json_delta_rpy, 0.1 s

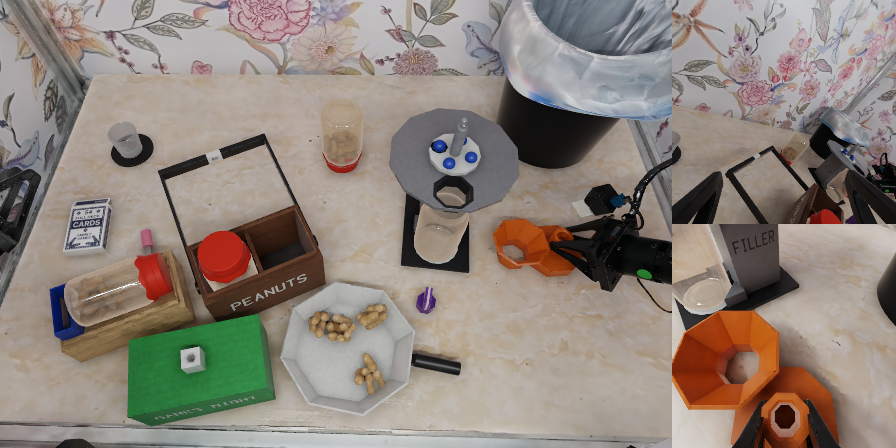R 366 -333 49, 53 63 -57, 77 -64 -1, 28. L 323 392 261, 86 -51 7, -46 -70 55, 92. Camera 3 -1 710, 51 3 -86, 3 -100 -2

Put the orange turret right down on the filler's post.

{"right": {"position": {"x": -0.8, "y": -0.2, "z": 6.9}, "rotation": {"roll": 0.2, "pitch": 0.0, "yaw": 0.0}, "grip": 0.27}, "left": {"grip": 0.96}}
